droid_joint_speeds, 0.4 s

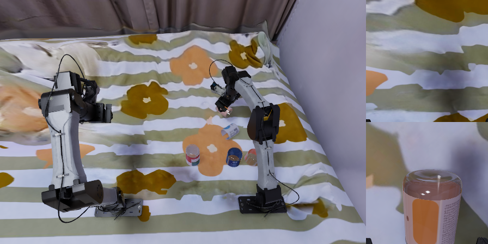R joints 12 137 129 -72 1 -34, 499 -208 75, 18 2 -98, 70 -70 11, 87. L joints 12 78 100 -85 6 12, 276 352 298, 45 -1 -89, -1 -100 1, 92. Camera -156 39 899, 55 -1 -83, -2 -100 0

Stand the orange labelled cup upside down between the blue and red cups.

[0.02, 0.50, 0.44, -0.12, 0.11, 0.07, 0.05, 0.00, 0.00, 0.00, 0.00, 0.00, 0.00, 0.00]
